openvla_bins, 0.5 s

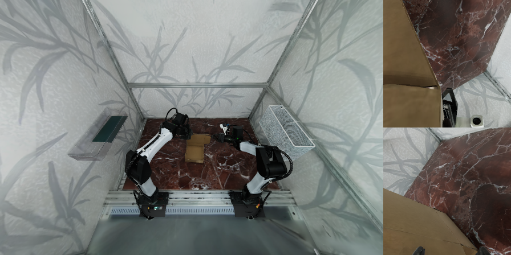R 177 70 890, -85 -12 51, 51 1 86, 42. L 2 46 817, 54 20 82, 7 -98 19, 2. Camera 878, -1 -64 -77

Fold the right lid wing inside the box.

114 138 120 129 128 129 80 128 128 128 128 128 128 0
